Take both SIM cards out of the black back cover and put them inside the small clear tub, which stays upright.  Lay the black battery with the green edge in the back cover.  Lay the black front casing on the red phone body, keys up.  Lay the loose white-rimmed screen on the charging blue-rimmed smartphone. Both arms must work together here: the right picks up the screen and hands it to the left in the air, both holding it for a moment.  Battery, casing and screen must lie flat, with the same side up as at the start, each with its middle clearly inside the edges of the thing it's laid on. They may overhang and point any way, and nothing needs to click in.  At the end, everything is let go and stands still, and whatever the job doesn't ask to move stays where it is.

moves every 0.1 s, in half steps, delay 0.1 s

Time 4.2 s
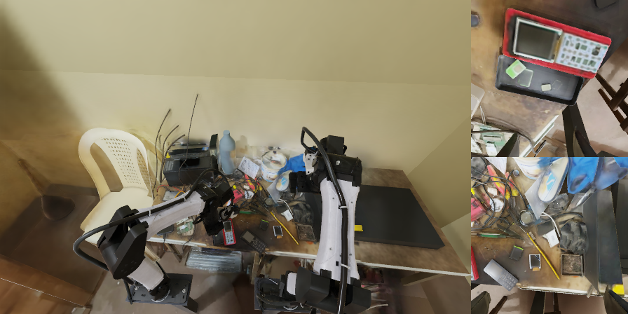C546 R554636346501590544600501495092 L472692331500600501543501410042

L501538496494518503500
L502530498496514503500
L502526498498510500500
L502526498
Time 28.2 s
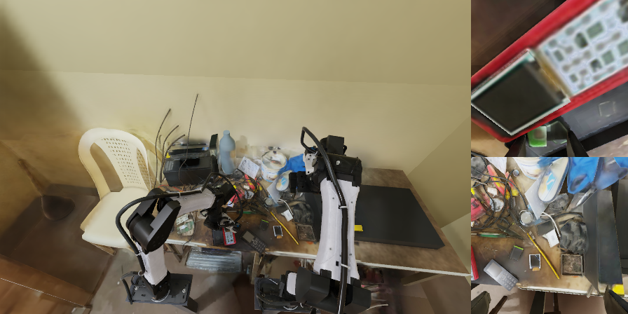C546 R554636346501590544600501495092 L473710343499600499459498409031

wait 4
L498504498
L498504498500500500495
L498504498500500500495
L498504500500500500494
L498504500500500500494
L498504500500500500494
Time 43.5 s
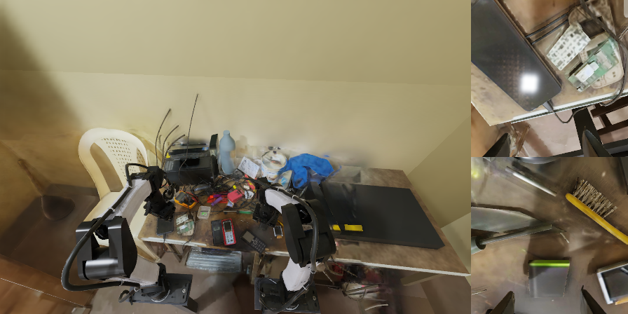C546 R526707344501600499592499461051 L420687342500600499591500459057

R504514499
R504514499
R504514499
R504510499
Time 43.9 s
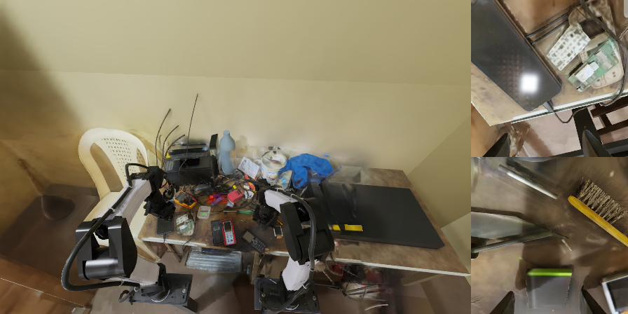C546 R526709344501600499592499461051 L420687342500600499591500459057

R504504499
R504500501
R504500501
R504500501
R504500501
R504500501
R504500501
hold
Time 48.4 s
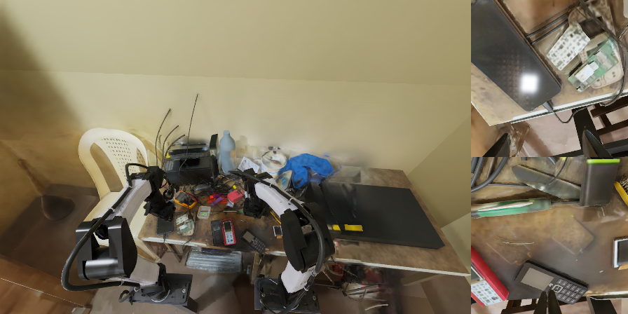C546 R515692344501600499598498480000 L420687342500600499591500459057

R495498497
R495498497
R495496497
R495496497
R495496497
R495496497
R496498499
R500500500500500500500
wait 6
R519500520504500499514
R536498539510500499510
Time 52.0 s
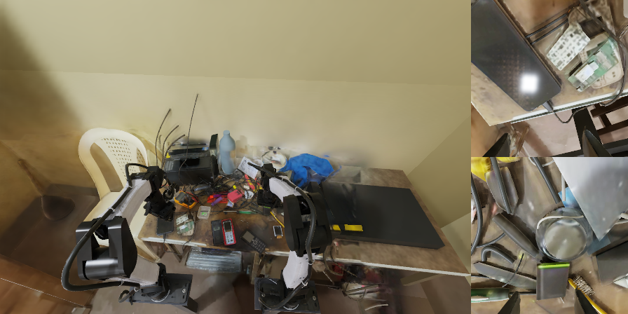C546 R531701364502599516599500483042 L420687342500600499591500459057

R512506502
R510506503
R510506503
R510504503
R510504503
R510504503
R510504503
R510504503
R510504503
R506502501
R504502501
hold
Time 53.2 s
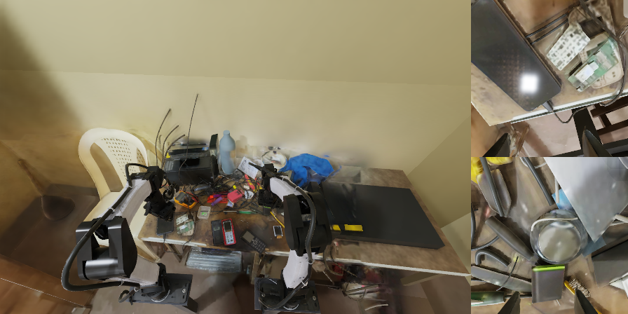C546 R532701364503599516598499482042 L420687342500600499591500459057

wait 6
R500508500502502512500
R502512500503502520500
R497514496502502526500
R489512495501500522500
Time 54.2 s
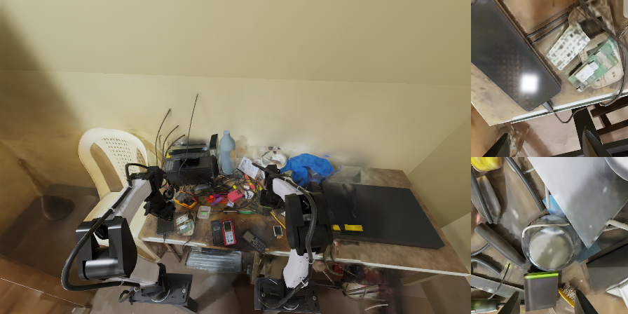C546 R534703365502598518598502480042 L420687342500600499591500459057

R483512496502498516500
R483512496501496510500
R485510496499496508500
R488504498499498506500
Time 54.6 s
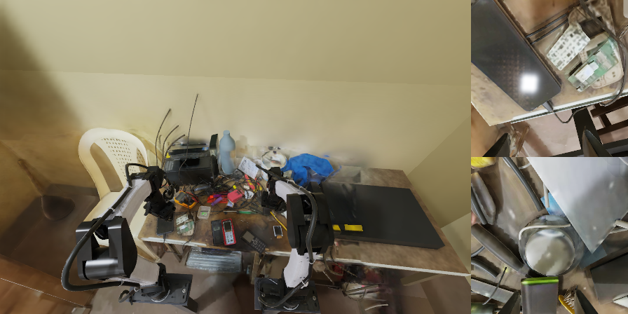C546 R534706365496598519598508480042 L420687342500600499591500459057

R490502499
R490500499
R490500499
R490500499
R490500499
R490498499
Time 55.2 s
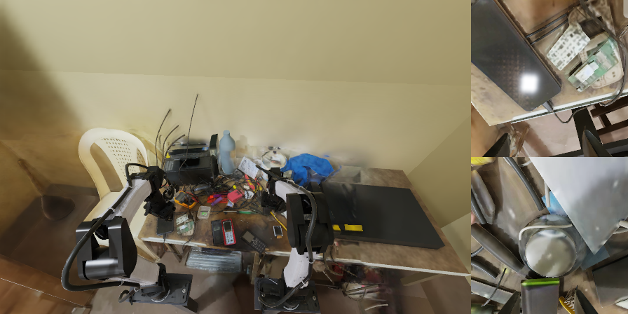C546 R534706365495598518598509480042 L420687342500600499591500459057

R492498499
R494498499
R494500499
R496500499
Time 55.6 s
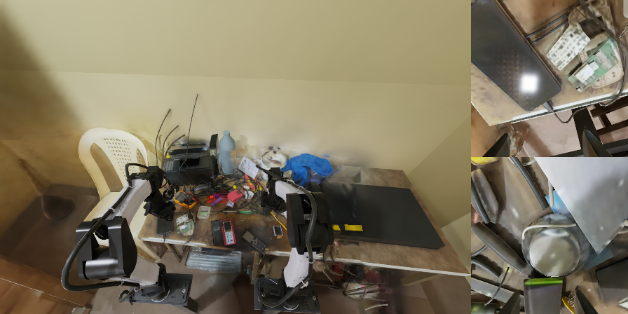C546 R534706365494598518598510480042 L420687342500600499591500459057

R496500499
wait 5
R494502503
R493508505
R493508505
R494512501
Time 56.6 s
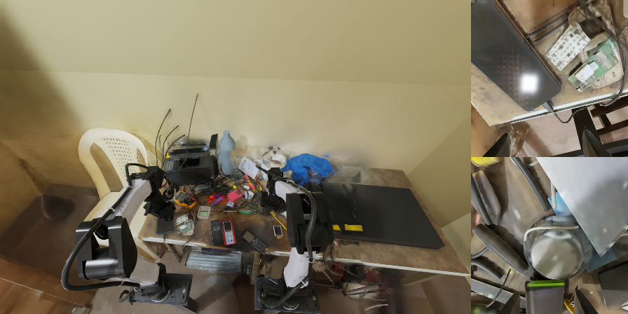C546 R533707365493598519597511480042 L420687342500600499591500459057

R494512501
R494514499
R495512497
R495508497
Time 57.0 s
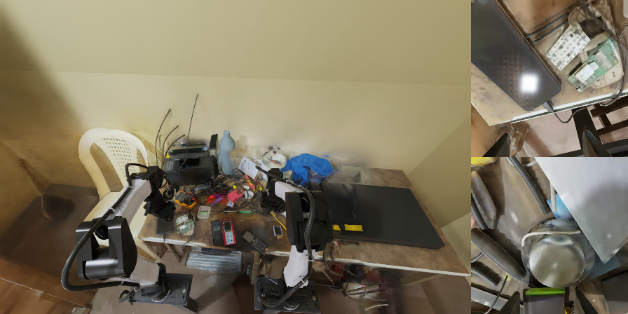C546 R533709365493598519597511480042 L420687342500600499591500459057

R494504499
R494504499
R494502499
R494502499
R494502499
R494502499
R494502499
R494502499
hold
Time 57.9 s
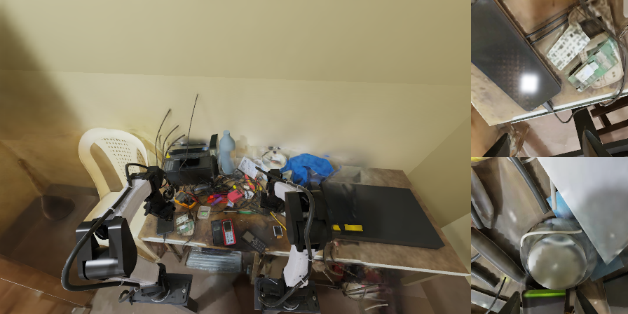C546 R533709365493598519597511480042 L420687342500600499591500459057

hold
hold
hold
hold
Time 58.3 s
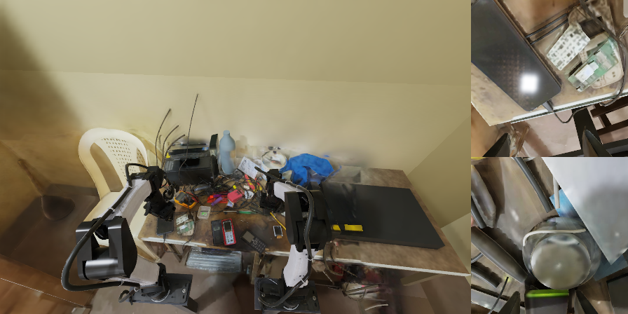C546 R532709365493598518597511480042 L420687342500600499591500459057

R502500500500500500492
R502500500500500500492
R502500500500500500484
R502500500500500500484
R502500500500500500484
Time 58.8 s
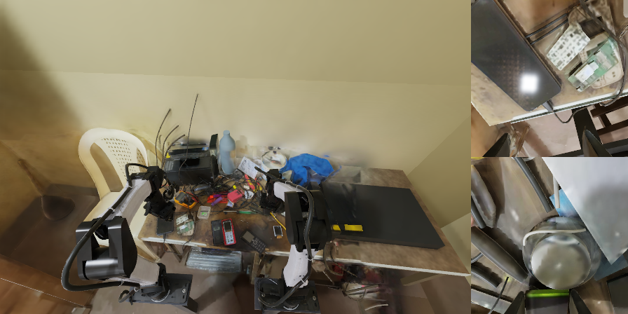C546 R532709365493598518597511480034 L420687342500600499591500459057

R502500500500500500492
R502500500500500500492
R502500500500500500492
hold
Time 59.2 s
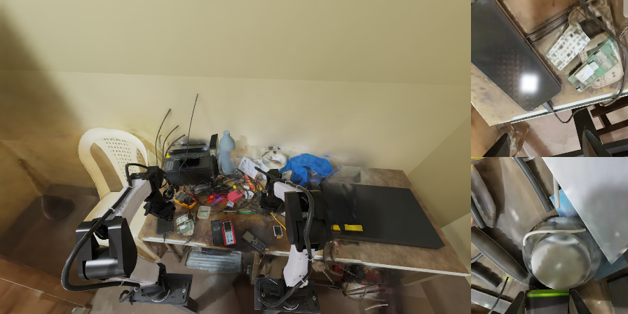C546 R532709365493598518597511480034 L420687342500600499591500459057

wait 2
R501490510502500500490
R501480518506500499490
R499468524508500501490
R498456531510500501490
R499426533510498501490
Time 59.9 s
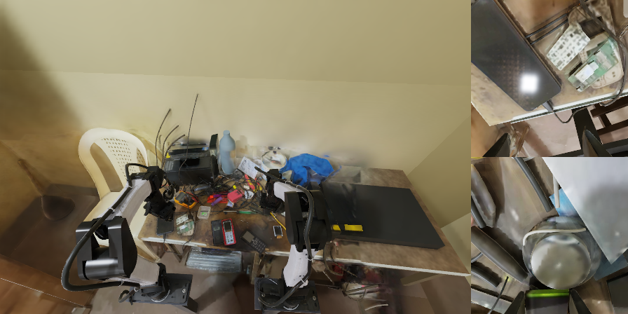C546 R532709365493598518597511480034 L420687342500600499591500459057

R499398533512498500490
R479380523514490498490
R460370516518482496490
R434398505518480496490
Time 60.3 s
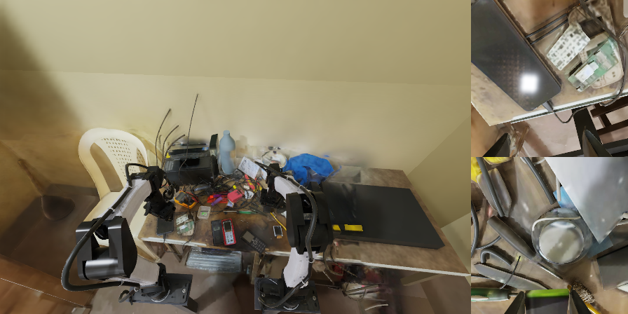C546 R531700364493599514598510481034 L420687342500600499591500459057

R423430497518482496490
R423454485511486494490
R426464476509490493490
R427468472507492493490
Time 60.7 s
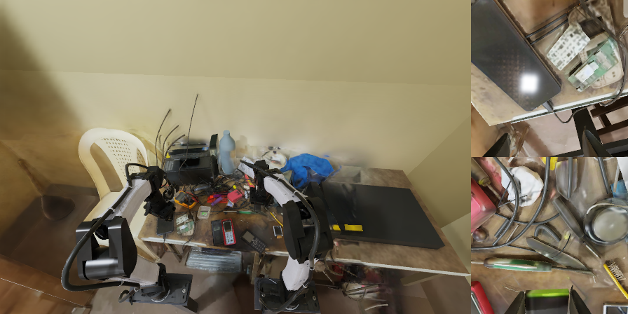C546 R518693361492598516599509494034 L420687342500600499591500459057

R429470470507494495490
R431472469507496495490
R429472470507496495490
R429474468507494495490
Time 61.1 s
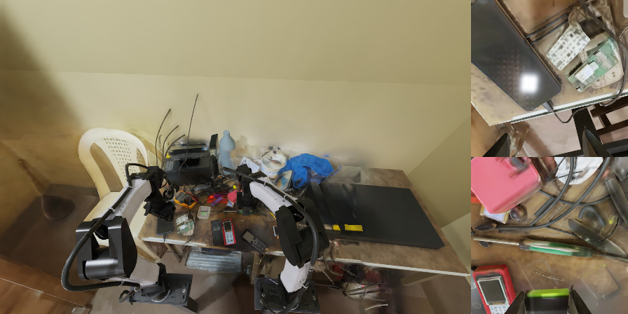C546 R504692355494599515600506502034 L420687342500600499591500459057

R427472470507494495490
R426472474509496495490
R423472481510496497490
R419474485510496497490
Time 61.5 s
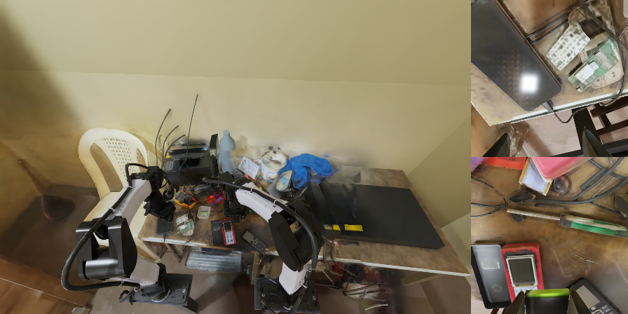C546 R492692347496599514599503510034 L420687342500600499591500459057

R421480481508496497490
R423480481508496497490
R447480493508500499490
R460496502508500499490
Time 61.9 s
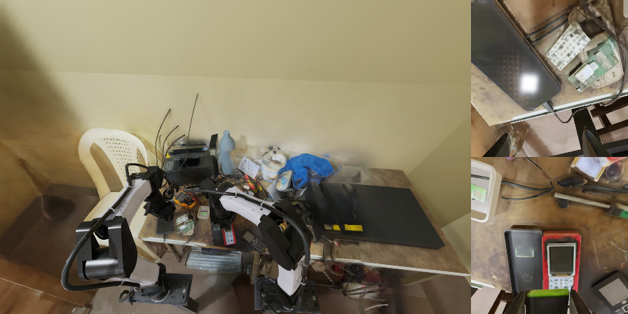C546 R479692341497599514599501516034 L420687342500600499591500459057

R469508506508498497490
R466516505508494497490
R468514504508494499490
R479502507508496499490
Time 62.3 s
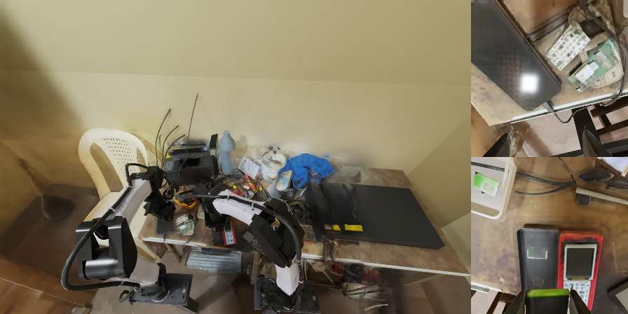C546 R476695340498599513598499518034 L420687342500600499591500459057

R489502508506498499490
R493506509
R495510507
R501514504
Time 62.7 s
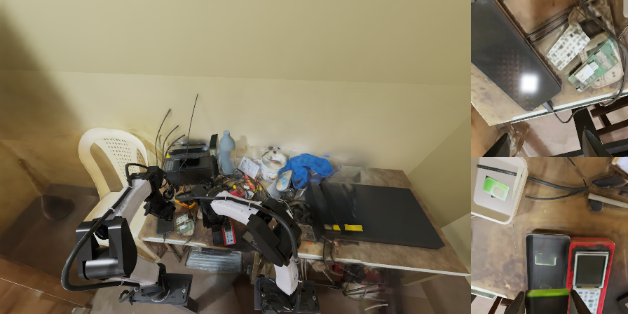C546 R473697340497599515598500519034 L420687342500600499591500459057

R502516502
R500516502
R500512502
R500506502
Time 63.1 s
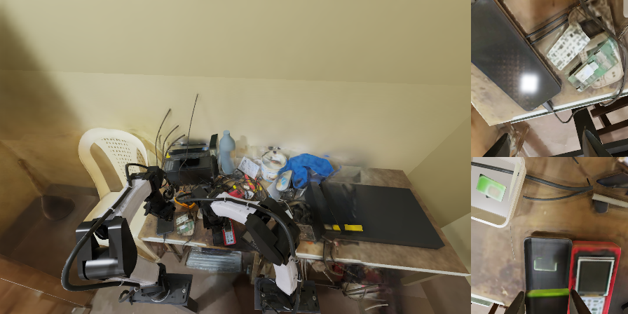C546 R473700340497599515598500519034 L420687342500600499591500459057

hold
hold
hold
hold
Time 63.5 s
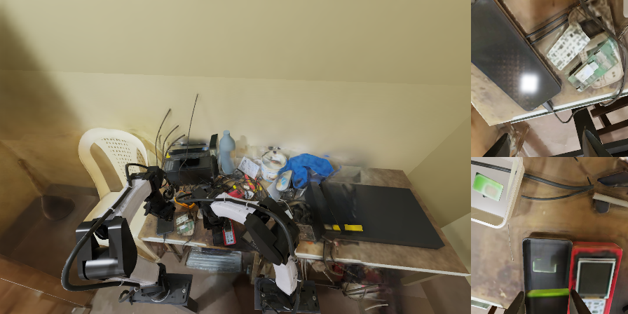C546 R473701340497599515598500519034 L420687342500600499591500459057

hold
hold
hold
hold
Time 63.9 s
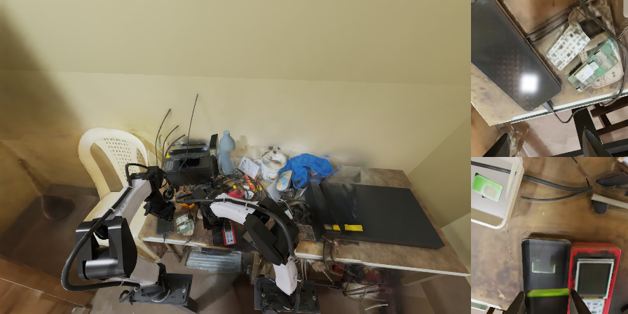C546 R473701340498599516598498520034 L420687342500600499591500459057

hold
R496510503
R494518503500496500490
R498522500
R504522497
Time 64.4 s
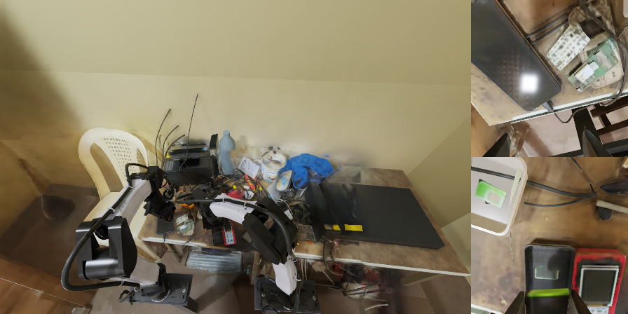C546 R472702341497598517598499520034 L420687342500600499591500459057

R505522495
R505522495
R505518495
R505516495
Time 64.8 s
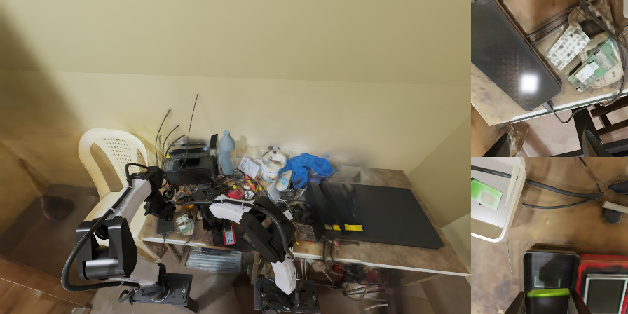C546 R472705341497599517598499520034 L420687342500600499591500459057

R505516495
R505514495
R505510495
R505506495
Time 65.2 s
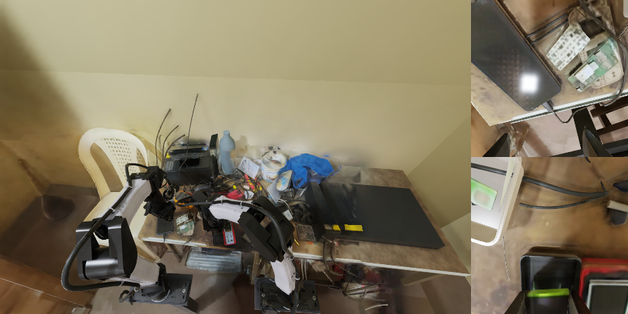C546 R472707341498599517598499520034 L420687342500600499591500459057

R503504495
R503504495
R503504495
R504504497
R506504497
R504504497
R504504497
R504502497
R504502497
R504502497
R504502497500496500514
R504502497500496500507
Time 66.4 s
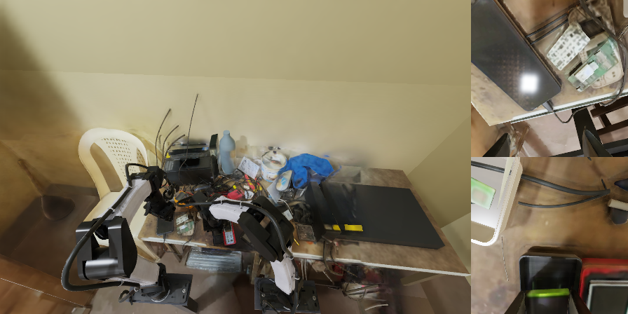C546 R472708341498599517598499520036 L420687342500600499591500459057

hold
hold
hold
hold
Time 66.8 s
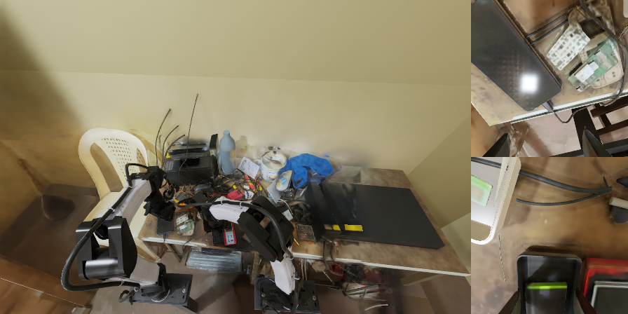C546 R472708341498599516598498521041 L420687342500600499591500459057

hold
hold
R500496502
R500496502
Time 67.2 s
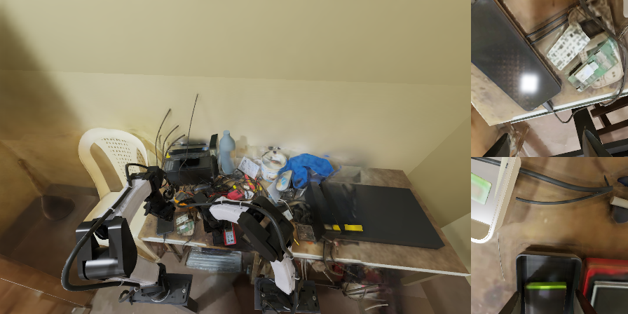C546 R473708341498599516598498522041 L420687342500600499591500459057

R498496500
R498496500
R498496500
R498496500
R498496500
R500496500
R498496502
R500496500
R498496502
R498496502
R493486507
R486476512503500506500
R480464517505500507500
R475452522507500509500
R477424521507500509500
R480402517505498507500
R492394513503486508506
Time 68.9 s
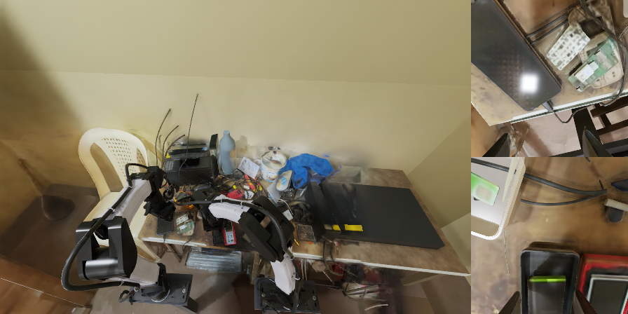C546 R472704341499599515597497522041 L420687342500600499591500459057

R501400510501474506506
R532430498499468504509
R551454491497468505507
R568470484494470501500
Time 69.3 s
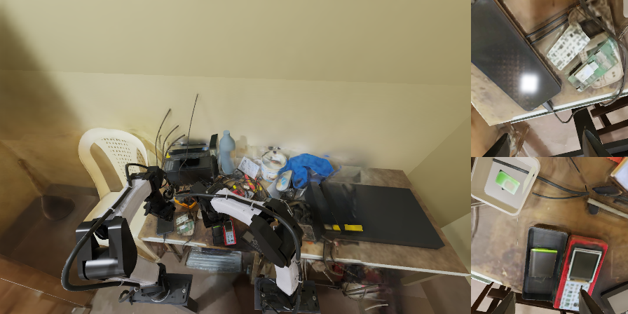C546 R474693340498599515595497532050 L420687342500600499591500459057

R579486473492468497507
R580494468492466497507
R580496466490466497500
R578494469490466497507
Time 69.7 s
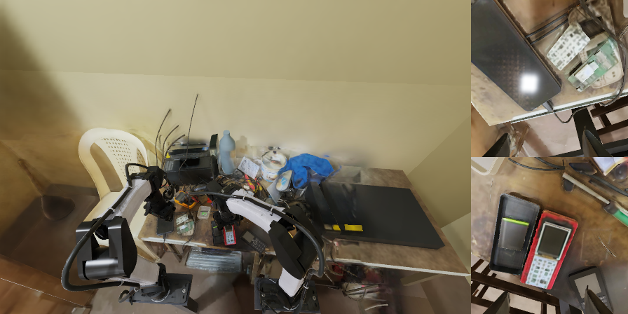C546 R488690336497599511588497546059 L420687342500600499591500459057

R578494469490466497507
R576496469490466497500
R576502469490464497506
R574510469490464497506
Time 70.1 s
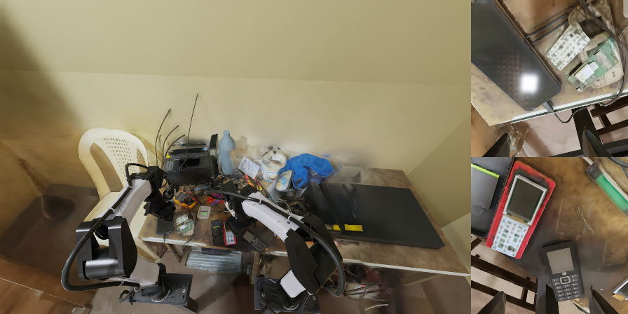C546 R501689332499600507581496559067 L420687342500600499591500459057

R561512471492466497500
R536524481492470499500
R514534488492476499500
R507538493492480501500
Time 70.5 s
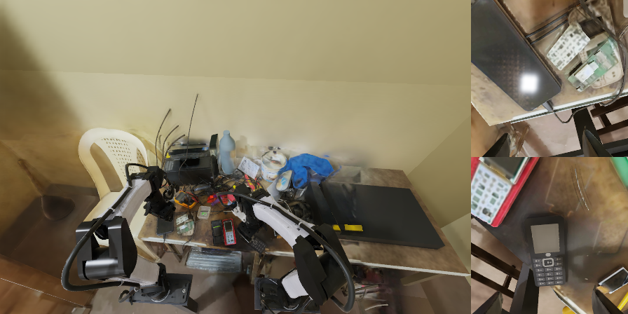C546 R510692328501600504570497571071 L420687342500600499591500459057

R505536495492486499500
R503534494492492499500
R501530496494496501500
R503526495494500501500
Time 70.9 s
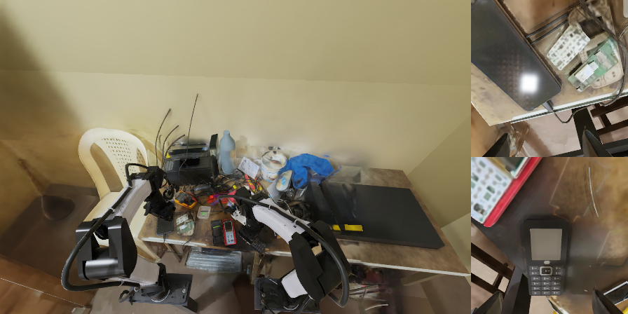C546 R511697328501600503565497576071 L420687342500600499591500459057

R503524494494500501500
R501524494492502501500
R501524496492502501500
R501520496494502501500
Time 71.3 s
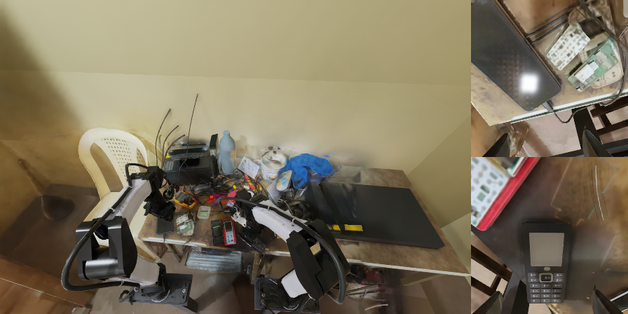C546 R511700328501600503564497577071 L420687342500600499591500459057

R503516494494502501500
R503510494494502501500
R501508496494502501500
R500506498494502501500
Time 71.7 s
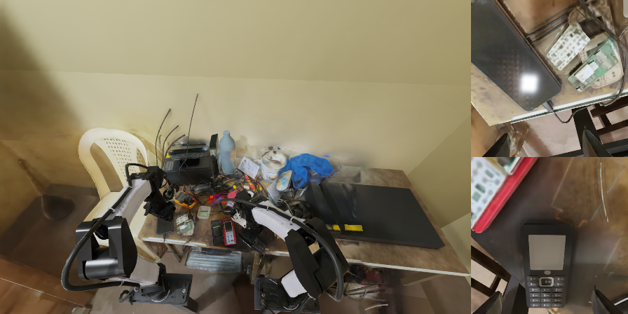C546 R511702327502600503564497577071 L420687342500600499591500459057

R500506498494502501500
R500506498494502501500
R500506498
R500506498
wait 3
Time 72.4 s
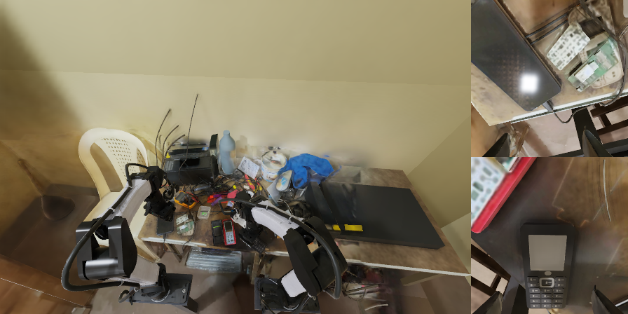C546 R511702327502600502564497577071 L420687342500600499591500459057

hold
hold
hold
hold
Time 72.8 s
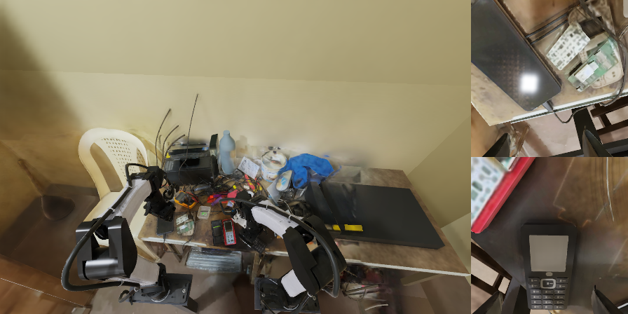C546 R511703327501600500565499576071 L420687342500600499591500459057

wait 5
R500498502
R500510502502500500492
R500520502502500500492
R502526500
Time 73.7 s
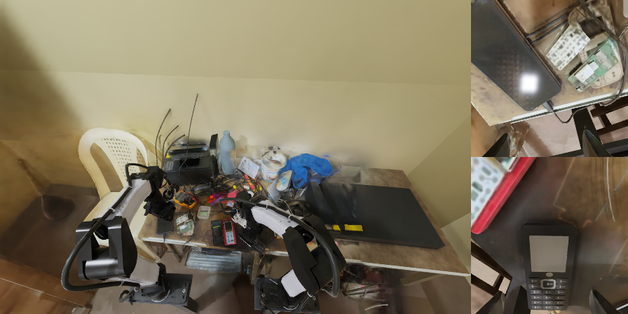C546 R511703327501600501565499576066 L420687342500600499591500459057

R507530491
R510532486
R510530486
R510528486
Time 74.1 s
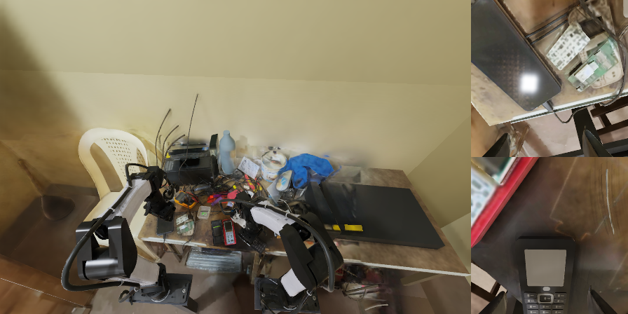C546 R510706329500600502565498576064 L420687342500600499591500459057

R508526487
R509528489
R509524489
R510518486
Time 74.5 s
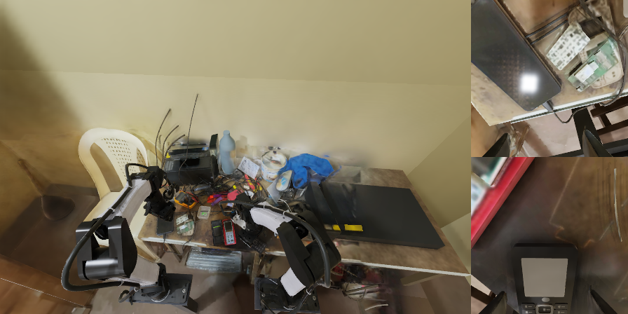C546 R510709329500600502565498576064 L420687342500600499591500459057

R510512486
R509512489
R509512489
R509510489
R509512489
R509512489
R509510489
R508512487
R509510489
R509510489
R509510489
R509510489
R509512489
R507510491
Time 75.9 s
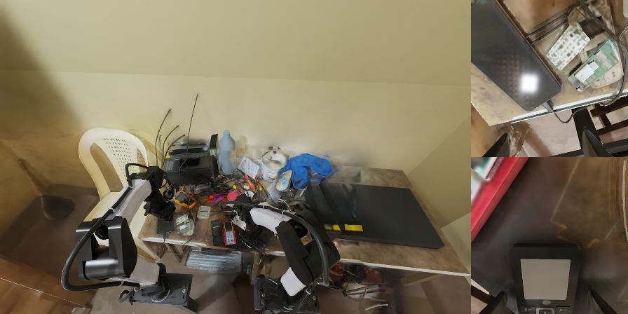C546 R511710328501600501565499576064 L420687342500600499591500459057

R505506493
R503504495
R504502497
R504502497
R504502497
R504502497
R504502497
R504502497
R502502498
R504502497
R502502498
R502502498
R502502498
R502502498500500500494
R502502498500500500494
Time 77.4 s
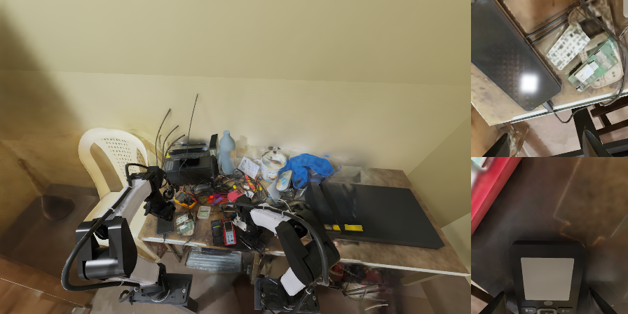C546 R511710327501600501565499576063 L420687342500600499591500459057

R501502496498500500488
R499502494498500500488
R499502492498500502488
R497502492496500503488
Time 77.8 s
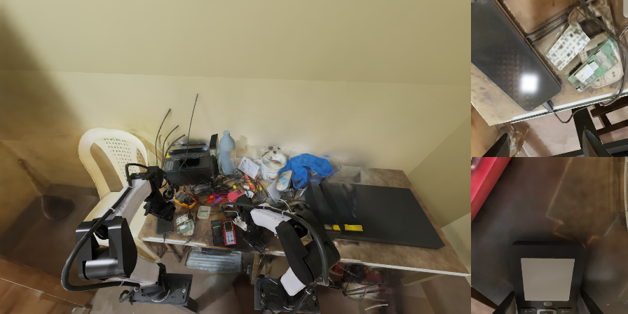C546 R512711328502600502565497576048 L420687342500600499591500459057

R497502492496500503488
R497502492496500503494
R497502492496500503494
R497502492496500503494
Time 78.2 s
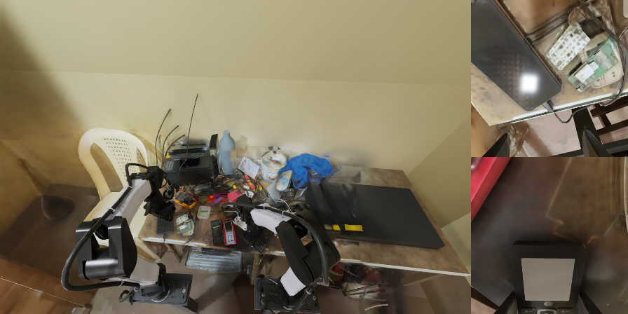C546 R512711328502600502565497576047 L420687342500600499591500459057

R497502492496500503504
R497502492
R497502492
R497502492
R497502492
R497502494
R497502494
R497500494
R497502494
R497502494
R497502494
R497502494
R492492503500500502500
R488484512503500504500
R484472518507500505500
R481458525507500507500
R484428531511500505500
R484400541517502504500
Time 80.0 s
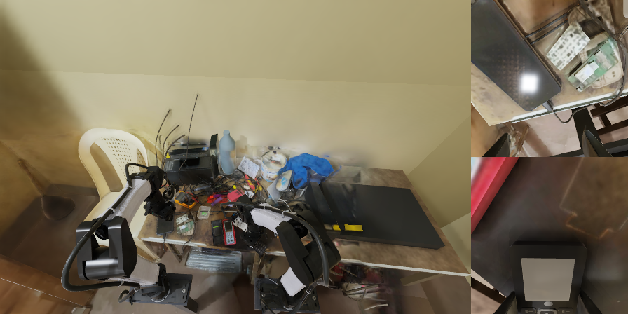C546 R512709325501600496565502576047 L420687342500600499591500459057

R481390549521516505500
R481394551521530503500
R467416549518542499500
R451432553518550499500
